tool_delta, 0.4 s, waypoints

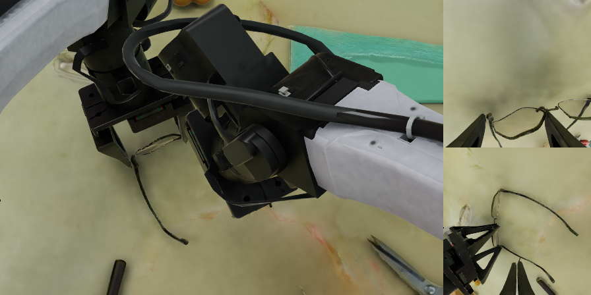R 1 602 339, -19 90 39, 44 44 -79, 0. L -76 674 400, 22 96 -15, 91 -15 39, 63. Camera 700, 0 86 51, 100 0 0

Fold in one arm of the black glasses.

R500499500500500499500 L495508477496505495497
